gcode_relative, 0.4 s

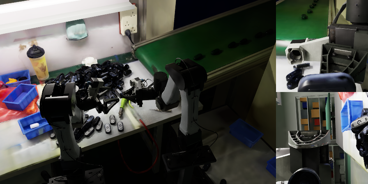R 288 -10 148, 19 98 -2, -6 -1 -100, 2. L 282 32 164, 26 -97 -1, -97 -26 2, 83. Camera -576 127 935, 73 -18 -66, -24 -97 0

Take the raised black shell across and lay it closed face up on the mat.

T1 G91 G1 X0.0 Y0.0 Z0.4 A-0.1 B0.3 C0.0 S0.0
T2 G91 G1 X-1.7 Y-12.9 Z-0.3 A0.1 B0.1 C0.1 S84.4
